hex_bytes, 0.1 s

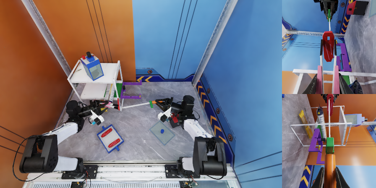R 98 628 463, -91 6 42, -4 -100 6, 18. L -213 634 448, 93 0 38, 2 100 -5, 32. Camera 879, 0 76 64, 100 1 0

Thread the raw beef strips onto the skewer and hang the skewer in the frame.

8008008007FC7FA7F9FFF800800800800800800CA5
